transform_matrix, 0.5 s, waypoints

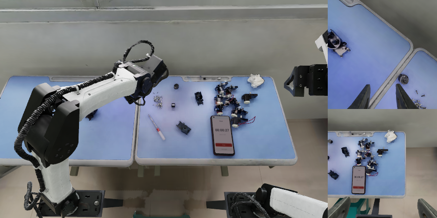R 275 -360 300, 47 -2 -88, -1 -100 1, 94. L 401 130 69, 46 33 -83, 64 -77 4, 36. Camera 2 -1 703, 45 1 -89, 1 -100 0
right matrix: 0.885 -0.015 0.466 0.275 -0.009 -1.000 -0.015 -0.360 0.466 0.009 -0.885 0.300; gripper: 0.094
left matrix: 0.621 0.638 0.455 0.401 0.545 -0.769 0.333 0.130 0.563 0.041 -0.826 0.069; gripper: 0.036

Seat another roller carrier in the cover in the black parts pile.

right matrix: 0.885 -0.015 0.466 0.275 -0.009 -1.000 -0.015 -0.360 0.466 0.009 -0.885 0.301
left matrix: 0.537 0.763 0.361 0.432 0.636 -0.647 0.420 0.092 0.554 0.004 -0.833 0.037; gripper: 0.037
